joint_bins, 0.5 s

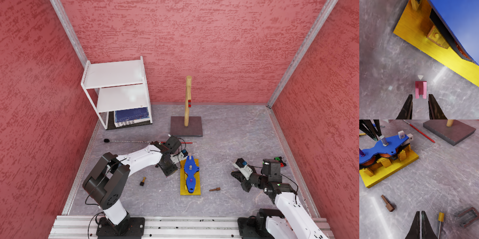R joints -3 48 17 -23 -41 -41, 210 -206 89, 49 62 -61, 79 -62 0, 2. L joints -38 96 58 -41 3 20, 251 103 45, 11 -14 -98, -84 -55 -1, 21. Camera -116 57 901, 63 0 -77, 1 -100 1

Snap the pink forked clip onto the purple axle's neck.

128 128 128 128 128 128 4 127 135 123 140 128 127 57
